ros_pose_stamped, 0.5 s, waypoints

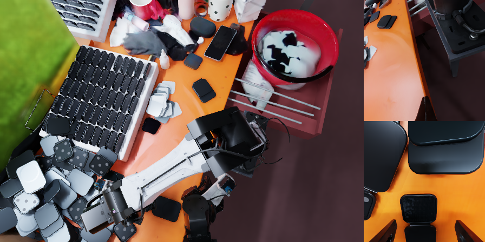R 254 59 37, 2 -1 -100, 2 -100 1, 77. L 92 -56 43, 7 -77 -63, -91 21 -36, 0. Camera 146 7 770, 11 -28 -96, -93 -36 0
right_pose: {position: {x: 0.2535, y: 0.0590, z: 0.0374}, orientation: {x: 1.000, y: 0.011, z: 0.010, w: 0.007}}
right_gripper: {position: 0.0768}
left_pose: {position: {x: 0.0918, y: -0.0558, z: 0.0434}, orientation: {x: 0.502, y: -0.750, z: 0.380, w: 0.204}}
left_gripper: {position: 0.0000}

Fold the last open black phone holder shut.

right_pose: {position: {x: 0.2558, y: 0.0609, z: 0.0316}, orientation: {x: 1.000, y: 0.012, z: 0.006, w: 0.005}}
right_gripper: {position: 0.0773}
left_pose: {position: {x: 0.0919, y: -0.0560, z: 0.0437}, orientation: {x: 0.502, y: -0.750, z: 0.380, w: 0.204}}
